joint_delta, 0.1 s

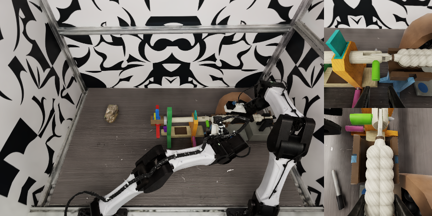R joints -11 121 107 -78 -33 -103, 411 -286 138, 7 54 -84, 100 2 9, 39. L joints -67 138 118 -31 -59 -48, 340 -167 141, 90 4 -43, 4 -100 0, 25. Camera -126 59 882, 63 0 -78, 0 -100 0

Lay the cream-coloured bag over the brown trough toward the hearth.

R498507500491490483485 L496472477499500496501
